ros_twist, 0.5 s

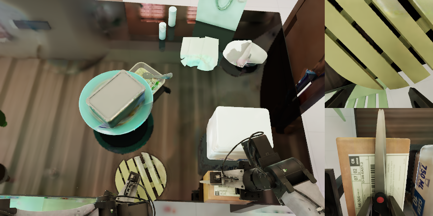R 153 -222 107, 8 18 -98, 100 -2 8, 25. L 89 112 16, 28 -8 -96, -31 -95 -1, 91. Camera 7 13 903, 44 0 -90, 3 -100 2

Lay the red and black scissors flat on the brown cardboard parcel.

right_twist: {linear: {x: 0.001, y: 0.001, z: 0.001}, angular: {x: 0.00, y: 0.01, z: 0.00}}
right_gripper: {position: 0.019}
left_twist: {linear: {x: 0.000, y: 0.000, z: 0.000}, angular: {x: 0.00, y: 0.00, z: 0.00}}
left_gripper: {position: 0.092}
